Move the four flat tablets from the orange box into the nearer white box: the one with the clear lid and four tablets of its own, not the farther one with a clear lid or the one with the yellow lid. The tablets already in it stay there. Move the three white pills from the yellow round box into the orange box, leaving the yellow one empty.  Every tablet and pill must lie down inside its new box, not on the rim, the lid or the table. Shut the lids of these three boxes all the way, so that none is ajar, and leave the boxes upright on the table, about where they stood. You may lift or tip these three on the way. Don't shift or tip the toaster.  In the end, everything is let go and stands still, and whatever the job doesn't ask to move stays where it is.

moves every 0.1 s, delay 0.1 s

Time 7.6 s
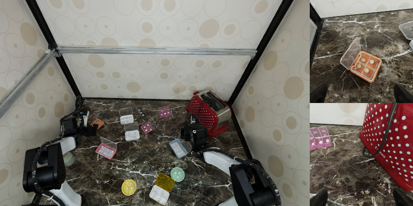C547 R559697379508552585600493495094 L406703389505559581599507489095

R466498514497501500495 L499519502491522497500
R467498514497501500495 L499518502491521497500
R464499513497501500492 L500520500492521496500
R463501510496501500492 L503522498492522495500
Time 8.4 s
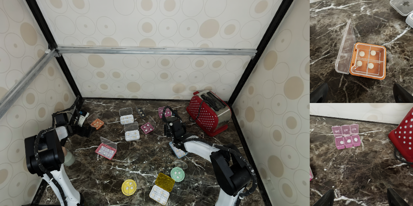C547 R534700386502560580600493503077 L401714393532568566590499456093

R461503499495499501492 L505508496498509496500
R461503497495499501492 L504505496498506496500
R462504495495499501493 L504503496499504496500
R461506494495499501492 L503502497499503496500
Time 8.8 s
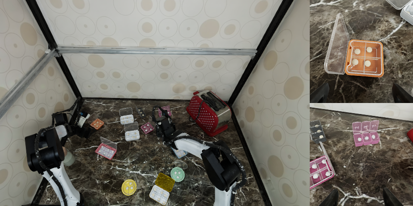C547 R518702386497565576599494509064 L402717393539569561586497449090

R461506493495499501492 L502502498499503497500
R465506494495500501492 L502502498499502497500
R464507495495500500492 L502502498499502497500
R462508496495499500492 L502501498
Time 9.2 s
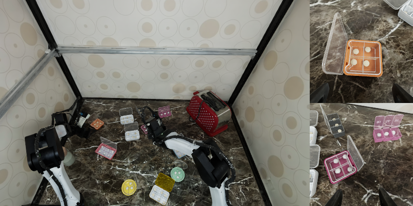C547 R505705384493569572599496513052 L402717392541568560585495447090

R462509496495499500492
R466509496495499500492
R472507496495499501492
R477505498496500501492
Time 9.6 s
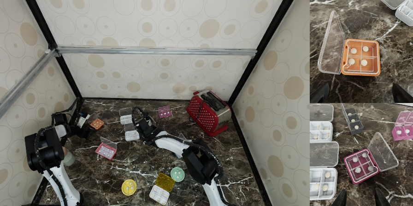C547 R493708383491572569599497517040 L403718392543568559584493446090

R481504498497500501492
R483503498497500501494
R486503498
R489501499
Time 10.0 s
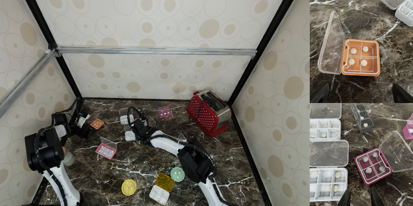C547 R487710382490574567598498518030 L403717392543568559584493446090

R490501499499500500495
R489502499498499500495
R488502499498499500492
R487503499498499500492
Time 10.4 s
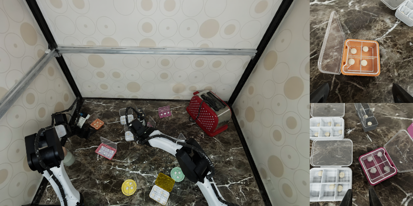C547 R485710382489575566598498518024 L403717392543568559584493446090

R491502499499500500492
R493501499
R496500500
R496499501
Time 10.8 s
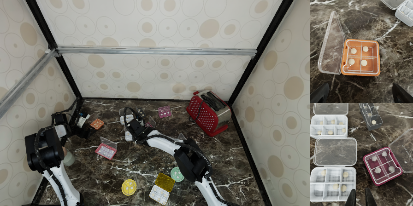C547 R483711382489575565598498519016 L403717392543568559584493446090

R496499501
R496499501
R497499501
R498500500
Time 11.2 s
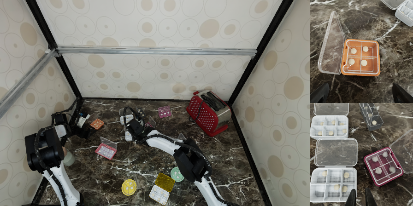C547 R483711382489575565598498519016 L403717392543568559584493446090

hold
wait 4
R498502501
R496505501
R495512500 L501501506500501501500
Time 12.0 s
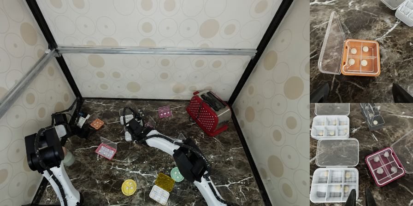C547 R482711382489575565598499519016 L403717392543568559584493446090

R495517500 L503502511501502501500
R496514501 L503503510
R498511502 L506505509
R499506503 L509505509499502500500
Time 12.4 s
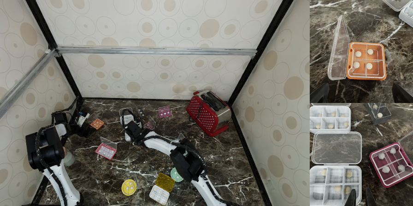C547 R481717381490577563598497519016 L402718394543568560584494446090

R500505503 L510505510
R501508501 L510504509500502500500
R502510500 L509504507
R504513499 L509505505
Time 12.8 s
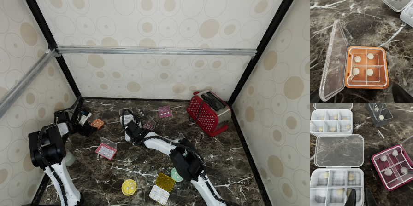C547 R480716382488575565598499519016 L403719397544567559583495444090

R505514498 L509506505499501500500
R505513498 L509506503
R504511499 L507505502
R503508499 L505502501
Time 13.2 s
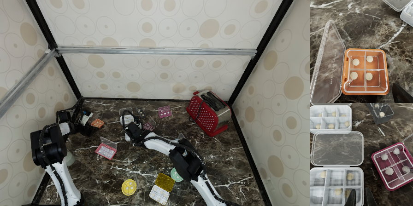C547 R480718382488576564598499519016 L405721398545568559583494444090

R504507499 L504501501
R504507499 L505501501
R504507499 L505501501
R503505499 L504501501
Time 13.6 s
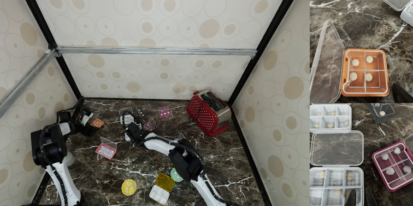C547 R480719382488576564598499519016 L405721398544568559583494444090

R502502500 L503501500
hold
hold
hold
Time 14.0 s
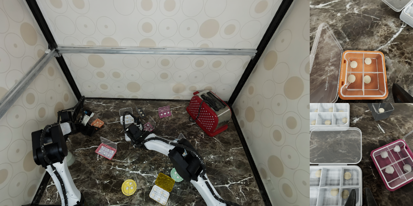C547 R481720382489575565598498519016 L406721398544568558583494444090

hold
R500499500500500500495 L500501499499500500495
R500500500500500500495 L500501499499500500495
R500499500500499500494 L500501499499500500492
R500499500500500500495 L501501499499500500492
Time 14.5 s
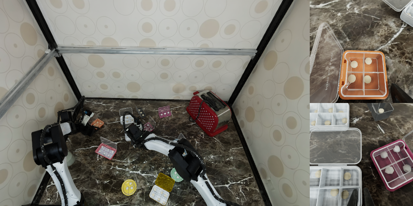C547 R481720382489575565598498519010 L406721398544568558583495444084

R500499500500500500495 L501500499499500500492
R500499500500500500495 L501500499499500500492
L500500499500500499492
L499500500500500500492
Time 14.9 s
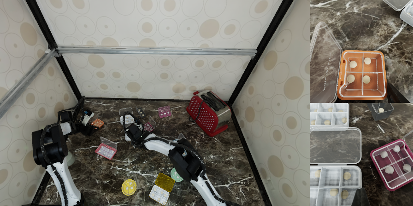C547 R481720382489575565598498519002 L406721398544568558583494444072

L499500500500500500492
R500499500500500500506 L499499500500500500495
L500500500500500500495
R499492500500499501500 L500500500500500500506
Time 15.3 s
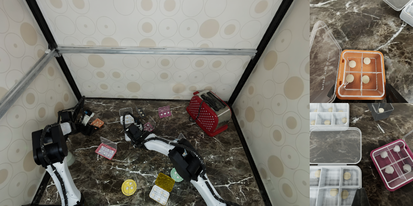C547 R481720382489575565598498519002 L406721398544568558583494444070

R498486499
R499477497499497502500
R500468495497495502500
R501465493493491502500 L499492501501500500500
R500464493491488502500 L499485502503500501500
R498464496490485502500 L507474502504503504500
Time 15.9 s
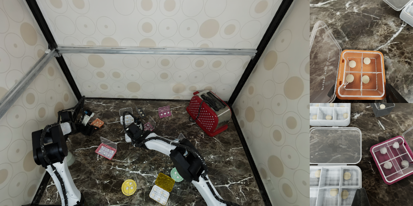C547 R481719379488579560597498522003 L406721398544569558583494444070

R500466499489484503500 L514464503505506507500
R502469498489484503500 L527457503506510511500
R502472496490484504500 L535453504508513513500
R500474494492486504500 L530459504508512512500
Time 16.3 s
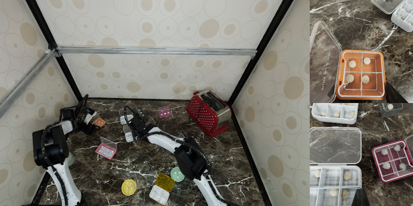C547 R483715379482585549594501533003 L412717398545570555579497439070

R499473494493485505500 L529464501507512513500
R498471495493485506500 L528466499506512514500
R499470498495487507500 L525468499506511513500
R501469498495486507500 L530465500507513513500
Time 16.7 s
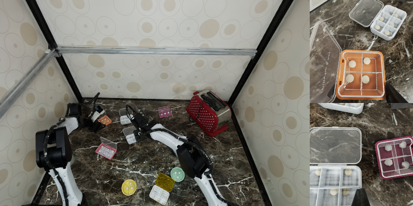C547 R484715377476589539590505543003 L422710397544574551571507429070

R503471496494485508500 L532466499508514514500
R501471496496486507500 L526470499507512512500
R503472495495485508500 L529471497507513512500
R504473494495484509500 L531471497508514513500
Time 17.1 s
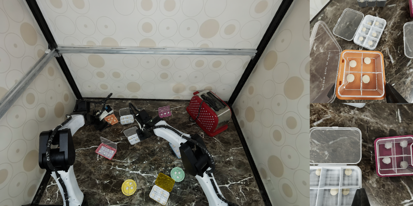C547 R487714377472591530586510551003 L433705396543577547559516421070

R503473494496486509500 L525473497508511511500
R506473493496486510500 L529471494509513512500
R509475490496484510500 L530470493509514512500
R507478489496486509500 L522473494509512510500
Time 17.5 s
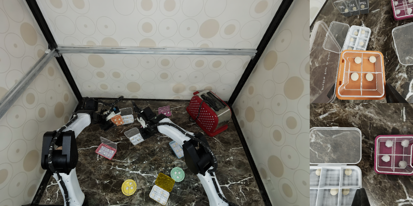C547 R490713376465591522579516559003 L443702394542580544546523414070

R512482487496485509500 L526472490509514511500
R514484485495483510500 L526471485509515512500
R511484485496485509500 L520473487508512510500
R512482486497485510500 L522471481508514509500
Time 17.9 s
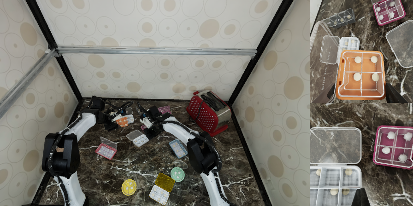C547 R495713374459590513572523566003 L452698390540582541530531410070

R514482483498484511500 L520472477508514510500
R512482483498485510500 L516475478507512509500
R514482484499485511500 L518474472507513509500
R514483483499484512500 L517476468506514510500
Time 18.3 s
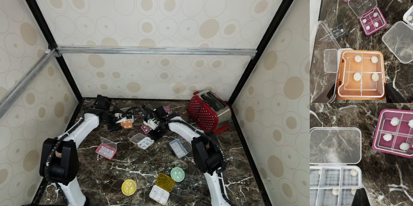C547 R501713371455589506564528572003 L459692385539583541515538409070

R513484481499484511500 L513479468505513509500
R512483482500484512500 L514477465505514509500
R511483480500484512500 L512477463505514509500
R510484479500484512500 L511480463505514509500
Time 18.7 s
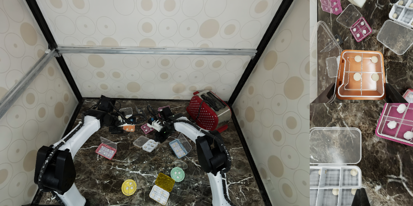C547 R507714367450587499554531578003 L465686376538584539499542409070

R509484479500484512500 L511480461505515509500
R508484478501483512500 L511481459505515509500
R506484478500485511500 L509483462504514508500
R504483478500484511500 L510484460505515508500
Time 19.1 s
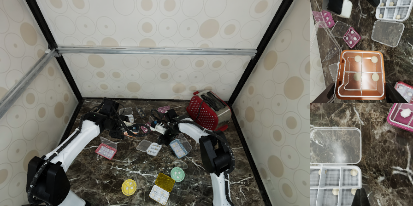C547 R511715363447584493542533585003 L470680365537585536481545413070

R502483479500483511500 L511486459505516508500
R501483480500485510500 L509489463504514508500
R500485479499485510500 L512489463505515508500
R498486478499484511500 L514491463506516508500
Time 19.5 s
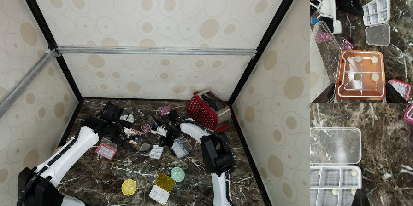C547 R513714359445583488529532590003 L474676354537586534465547419070

R497485481498486510500 L510493471505513506500
R497487480497485510500 L514494472505514506500
R498489478496484510500 L518495473506516507500
R497489482496487510500 L515496478505513506500
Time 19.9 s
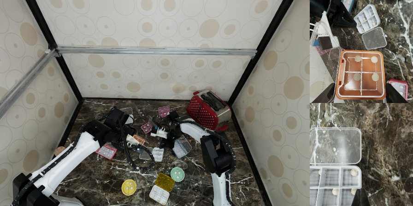C547 R513714356444581482516531594003 L480674344537588531450547427070

R498487484495487511500 L520498482506514505500
R499484484495487511500 L524499487506514505500
R499484486495489511500 L524500490506512505500
R502482485495489511500 L532501492507513504500
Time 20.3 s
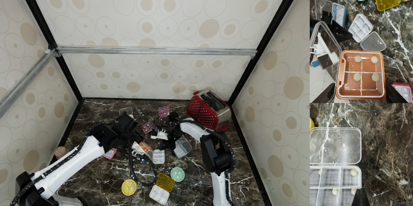C547 R513713353443579476503531595003 L487675337536589527436545438070

R504481485495490511500 L535500496509513504500
R504480486495491510500 L536497499509512502500
R503483488494493509500 L537496502510511501500
R501485489493494508500 L532496505509508501500
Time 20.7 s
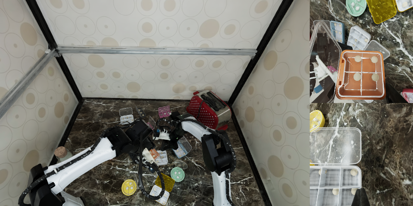C547 R515711351443577471493530595003 L498678333535590525425543450070

R500487490493496508500 L529497506509507500500
R499490490492498507500 L523496506508505500500
R499490490492499507500 L519495507507504499500
R498490491492499506500 L517494507507503499500
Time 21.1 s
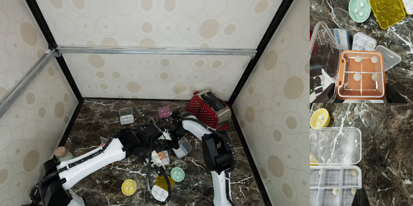C547 R516710350442576469488530595003 L506680333534590527420543458070

R497490491493500506500 L516494507506503498500
R497490492493500506500 L515495505505503498500
R497490493493501506500 L514495505505502498500
R497491494494501505500 L511494505505502498500
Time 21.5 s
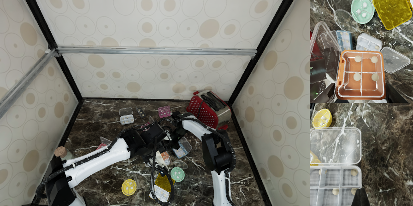C547 R516709350442574467487531594003 L510681334534590528419543461070

R497493496495500504500 L510495504504502498500
R497495497497500503500 L509496504504501499500
R498497498 L510497503504501499500
L508496502504501498500
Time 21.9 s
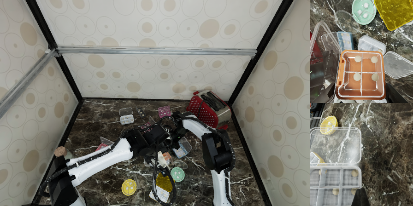C547 R515707349439570464486535593003 L512682334533590528418542462070

L506494503503501498500
L504493504503500497500
L504493503503500498500
L503493503503500498500
L503493503503500498500
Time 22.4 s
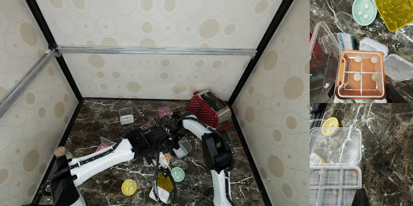C547 R515707348438570464486535592003 L513682334533590529417542463070

L503493503503500498500
L503494502502501498500
L502495501
L501496500
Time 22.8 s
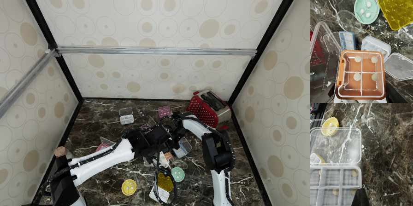C547 R515707348438570464486535592003 L513682335534589530418544464070

L500497499
L500497499
L500498499
L500498499
L500498499
L500498499
L500498499
L500498499
hold
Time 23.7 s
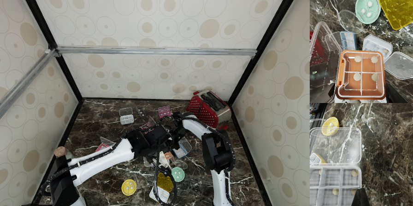C547 R515707348438570464486536592003 L514681335535589531418545465070

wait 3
L499500502502499501500
L499499504504499503500
L500500505509499507500
L500501507513498510500
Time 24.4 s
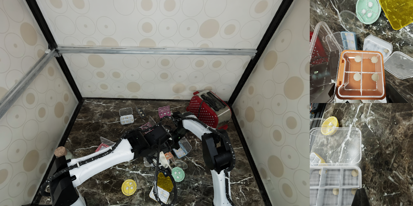C547 R515707348438570464486535592003 L514680335535588532418545466070

L500505506515497514500
L499510508516496516500
L498514509515495517500
L495518510514495519500
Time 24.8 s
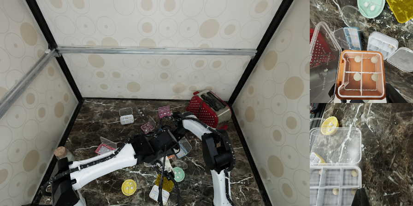C547 R515707348438570464486535592003 L517678334529585544414543473070

L494517510514494519500
L494515510514494518500
L493514509514495517500
L492515509514495516500
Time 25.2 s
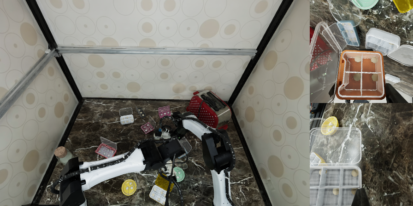C547 R515707348438570464486535592003 L518681334518582555409535477070

L491512508514495513500
L492509507515495511500
L492508505515495508500
L492510505515495507500
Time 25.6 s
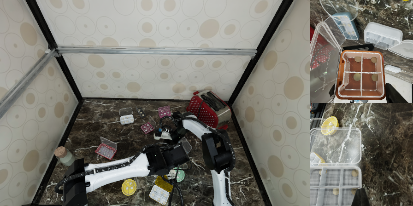C547 R515707348438570464486535592003 L518681334512575565407531481070

L492509505515495506500
L492506505516495505500
L493504505517495504500
L493503505517495504500
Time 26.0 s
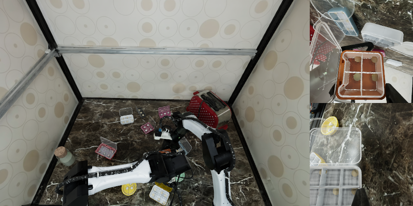C547 R515707348438570464486535592003 L518683334509567573406530484070

L493502505517496504500
L493501506517496504500
L492503505517496505500
L493503505518496505500
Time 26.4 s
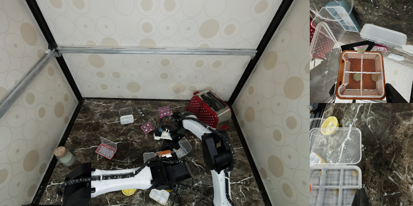C547 R515707348438570464486535592003 L518684333508558581406530487070

L493505504517496505500
L493507504517496506500
L493507505513496506500
L492509504511496506500
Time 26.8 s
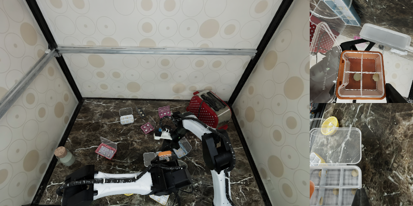C547 R515707348438570464486535593003 L518684333507548588405531491070

L492512503510497506500
L491515503508497507500
L492513503506497507500
L493510504505497506500
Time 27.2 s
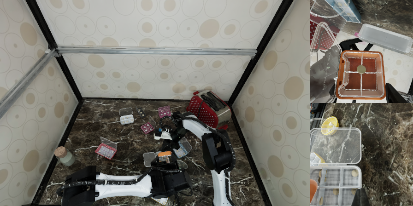C547 R515707348438570464486535593003 L518685333507543590405531492070

L493510503505497506500
L492510503504497506500
L492511503504497507500
L492511502503497506500
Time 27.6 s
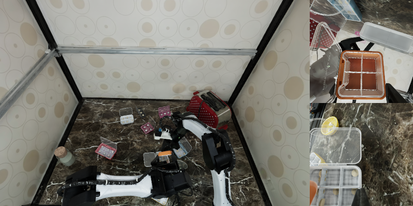C547 R515707348438570464486535593003 L518685333506541591405531492070

L494507502502498504500
L496502501
L498499501
hold
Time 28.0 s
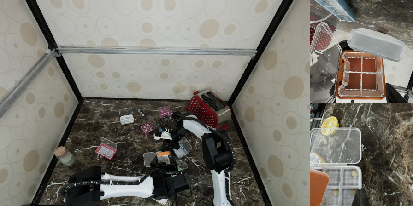C547 R515707348438570464486535593003 L516687334502539592404527491070

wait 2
L499494497
L498487493500500497500
L488478487500499495500
L480467482501498492500
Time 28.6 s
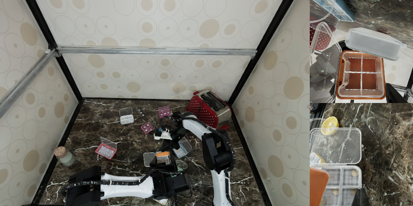C547 R515707348438570464486535593003 L516688333502539592404526491070

L478466484501498491500
L468470489500495491500
L461479495498493492500
L455483496497491491500
